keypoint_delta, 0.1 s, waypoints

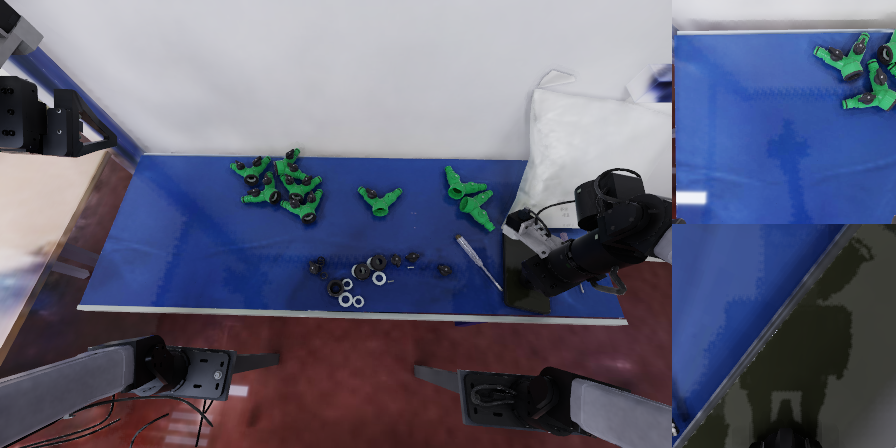R 356 524 122, 0 100 -1, 92 0 40, 20. L -344 245 243, 2 88 48, 100 1 -6, 92. Camera 548, -3 90 43, 100 4 0

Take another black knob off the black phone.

R491462499506501502497501499 L500500500
